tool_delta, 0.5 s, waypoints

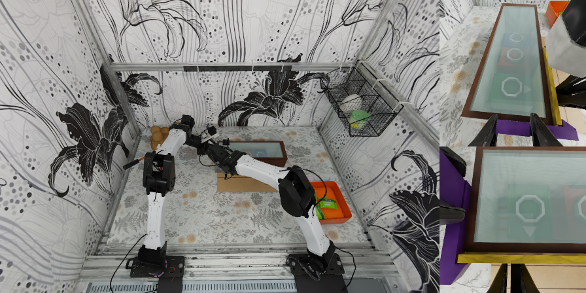R 27 802 558, 1 79 61, 100 0 -1, 15. L -24 768 630, 84 53 6, 8 -2 -100, 34. Camera 908, 0 77 64, 100 0 0

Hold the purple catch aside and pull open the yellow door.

R501499498500501500485 L503500498501500501489
